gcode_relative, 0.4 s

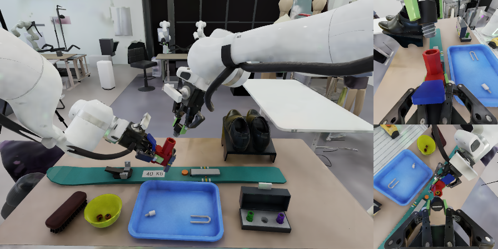R 548 34 232, -2 42 -91, 72 64 28, 34. L 548 108 108, 4 -81 -59, -100 -5 0, 45. Camera -99 1 590, 88 1 -47, 1 -100 0

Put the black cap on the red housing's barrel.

T1 G91 G1 X0.9 Y6.6 Z-11.1 A0.4 B0.3 C-0.9 S0.0
T2 G91 G1 X0.0 Y0.0 Z0.0 A0.0 B0.0 C0.0 S5.0
